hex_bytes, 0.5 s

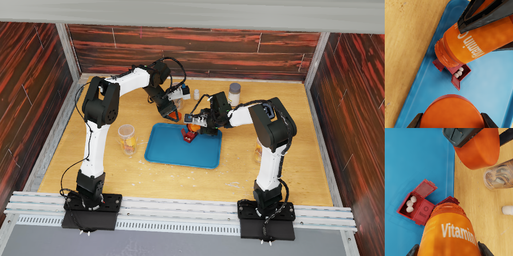R 37 1002 953, -51 70 50, 6 -55 83, 54. L -65 971 972, 51 86 -5, 24 -20 -95, 53. Camera 1093, 0 73 68, 100 -1 0

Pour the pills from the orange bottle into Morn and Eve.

8178217FC8747D43A488C8008008008008008008AD
